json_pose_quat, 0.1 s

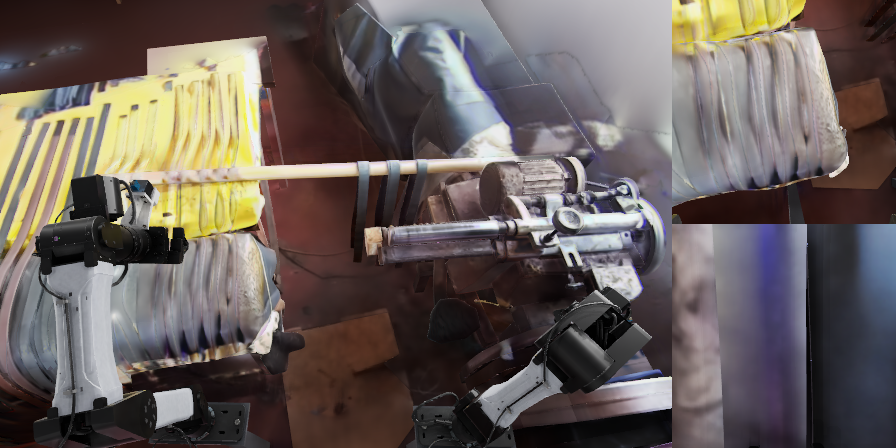R 223 -600 -21, 22 -34 -92, -97 -16 -18, 23. L 277 332 314, 48 -1 -88, -1 -100 0, 95. Camera -104 -37 974, 55 3 -83, 2 -100 -2
{"right": {"position": [0.223, -0.600, -0.021], "rotation": [0.054, 0.734, -0.647, 0.199], "gripper": 0.023}, "left": {"position": [0.277, 0.332, 0.314], "rotation": [0.004, 0.969, -0.004, 0.248], "gripper": 0.095}}

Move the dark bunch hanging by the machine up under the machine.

{"right": {"position": [0.226, -0.593, -0.036], "rotation": [0.046, 0.731, -0.652, 0.196], "gripper": 0.034}}
